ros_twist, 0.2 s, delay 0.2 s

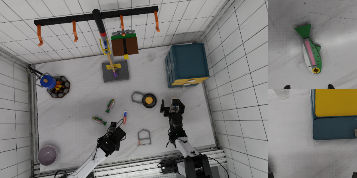R 383 -321 73, 88 -12 -46, -13 -99 1, 94. L 192 65 73, -3 2 -100, -26 -96 -1, 42. Camera 283 -74 1164, 19 -3 -98, -14 -99 0

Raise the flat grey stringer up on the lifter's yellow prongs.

right_twist: {linear: {x: 0.000, y: 0.000, z: 0.000}, angular: {x: 0.00, y: 0.00, z: 0.00}}
right_gripper: {position: 0.094}
left_twist: {linear: {x: 0.000, y: 0.000, z: -0.002}, angular: {x: -0.03, y: 0.00, z: 0.00}}
left_gripper: {position: 0.043}
